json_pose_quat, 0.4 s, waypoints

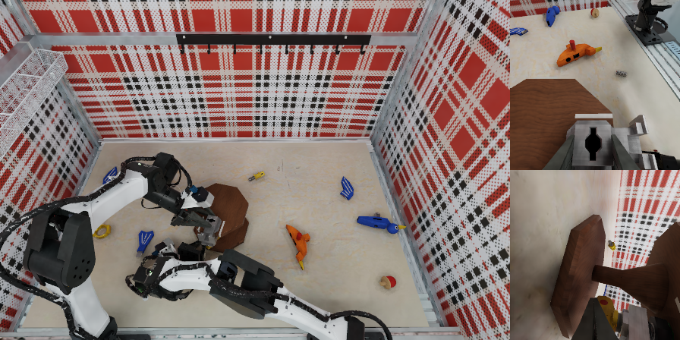R 281 90 38, 89 -33 -32, 31 -8 95, 0. L 291 58 155, -21 -81 -54, -97 24 1, 30. Camera -124 -61 876, 64 -1 -77, -1 -100 1
{"right": {"position": [0.281, 0.090, 0.038], "rotation": [0.484, 0.658, 0.474, 0.328], "gripper": 0.000}, "left": {"position": [0.291, 0.058, 0.155], "rotation": [0.380, 0.544, -0.690, 0.289], "gripper": 0.030}}

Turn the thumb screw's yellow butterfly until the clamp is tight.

{"right": {"position": [0.289, 0.089, 0.044], "rotation": [0.477, 0.660, 0.473, 0.338]}, "left": {"gripper": 0.000}}
